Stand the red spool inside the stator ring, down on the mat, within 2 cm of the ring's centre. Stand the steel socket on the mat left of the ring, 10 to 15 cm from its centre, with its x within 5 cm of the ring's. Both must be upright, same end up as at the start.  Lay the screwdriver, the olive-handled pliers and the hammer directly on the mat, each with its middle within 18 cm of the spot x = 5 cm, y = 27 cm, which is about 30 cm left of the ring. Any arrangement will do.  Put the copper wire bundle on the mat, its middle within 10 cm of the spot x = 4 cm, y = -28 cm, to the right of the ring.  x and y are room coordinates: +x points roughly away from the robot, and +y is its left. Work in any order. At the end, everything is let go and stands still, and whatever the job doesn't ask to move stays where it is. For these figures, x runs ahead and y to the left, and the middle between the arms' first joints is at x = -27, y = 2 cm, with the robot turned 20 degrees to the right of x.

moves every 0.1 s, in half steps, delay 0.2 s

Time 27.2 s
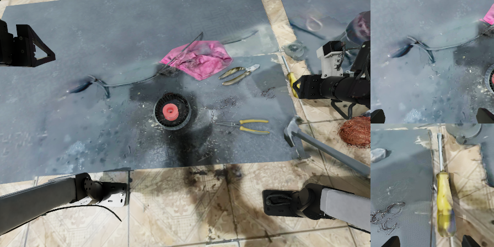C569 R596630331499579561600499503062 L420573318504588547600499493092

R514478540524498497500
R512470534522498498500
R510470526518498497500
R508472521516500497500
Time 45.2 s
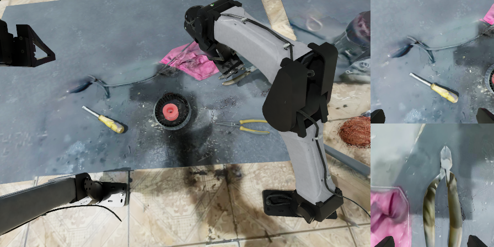C569 R538630352549583527545502411073 L420573318504588547600499493092

R514496483492500494500
R514496483492500494500
R514496483492500494500
R514496483492500494500
R514496483492500494500
R514496483492500494500
R514496485492500494500
R512496486493500496500
R509496489494500495500
R508496491
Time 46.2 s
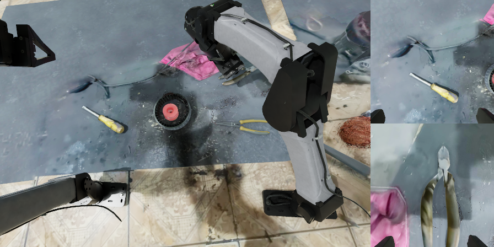C569 R538630351550583525545500411073 L420573318504588547600499493092

R508496493
R507496494
R507496494
R507494496
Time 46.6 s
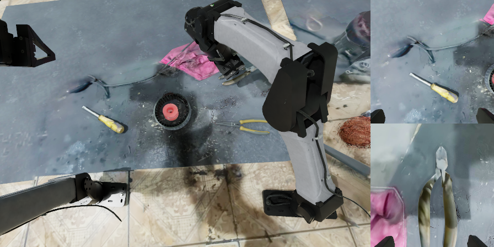C569 R539630351550583524545499411073 L420573318504588547600499493092

R507496496
R507496496
R507496496
R507496496
R507496496
R507496496
R507496496
R511510497
R516524499
R523546506
R521552521507500504500
R512542532512498507500
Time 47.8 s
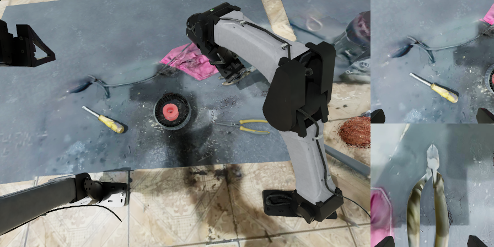C569 R542635348553582519544492410073 L420573318504588547600499493092

R503528537515496508500
R495516539515496508500
R496520537515496508500
R499526538513498509500
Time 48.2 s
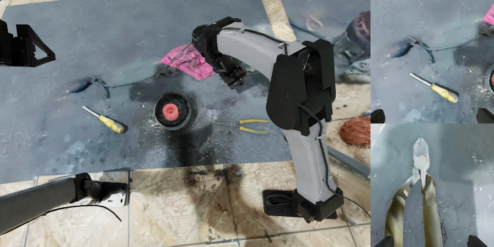C569 R545641347554582518543491410073 L420573318504588547600499493092

R500530535512498507500
R500530534511498507500
R501528531508498506500
R501520523506498505500
